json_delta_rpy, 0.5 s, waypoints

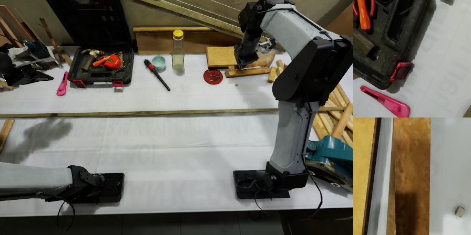R 509 -315 86, 12 -25 -96, -98 -20 -7, 23. L 369 459 204, 45 -13 -88, -84 -38 -38, 35. Camera 63 10 539, 36 -1 -93, -2 -100 0

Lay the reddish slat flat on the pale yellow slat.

{"right": {"position": {"x": 10.7, "y": -26.9, "z": -22.6}, "rotation": {"roll": -4.3, "pitch": 0.8, "yaw": -5.9}, "grip": 0.12}, "left": {"grip": 0.38}}
